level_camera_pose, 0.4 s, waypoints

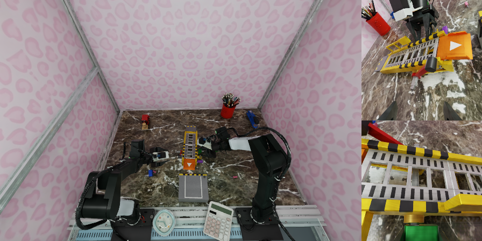R 113 847 466, -78 63 7, 10 1 100, 38. L -91 772 403, 84 42 34, 15 43 -89, 54. Camera 876, -1 76 65, 100 2 0
R528712367422563507510501600038 L477693351584542534515543411054

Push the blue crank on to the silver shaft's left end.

R528712367422563507510501600025 L468690344579551535544495410055
